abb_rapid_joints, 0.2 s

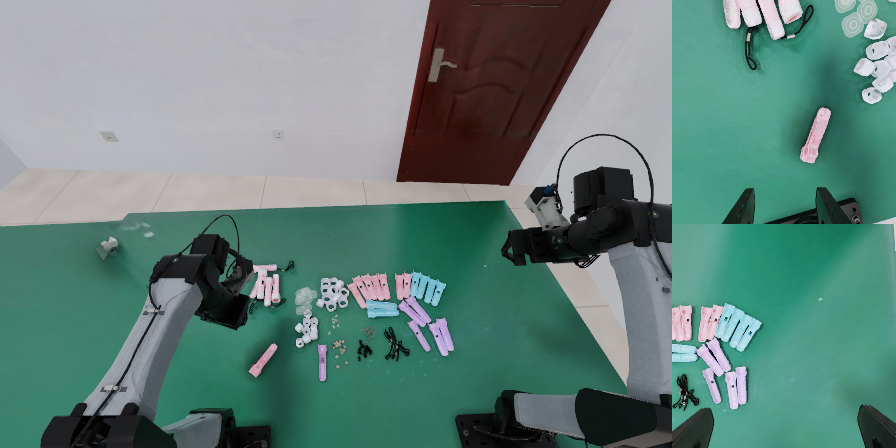R joints -13 76 99 -84 -7 -12, 272 -352 309, 49 0 -87, 1 -100 0, 92. L joints -2 72 66 -76 5 16, 222 287 158, 13 -9 -99, -33 -94 4, 40. Camera -93 70 807, 68 -3 -73, -5 -100 0
T_ROB_R: MoveAbsJ [-12.9,76.1,99.2,-84.4,-6.8,-12.2], vmax, fine, tool0;
T_ROB_R: g_MoveTo 92.2;
T_ROB_L: MoveAbsJ [-2.2,72.1,66.0,-75.9,4.6,16.4], vmax, fine, tool0;
T_ROB_L: g_MoveTo 39.8;

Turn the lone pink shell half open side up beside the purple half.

T_ROB_L: MoveAbsJ [-5.8,71.7,61.6,-73.3,3.8,16.7], vmax, fine, tool0;
T_ROB_L: g_MoveTo 39.7;
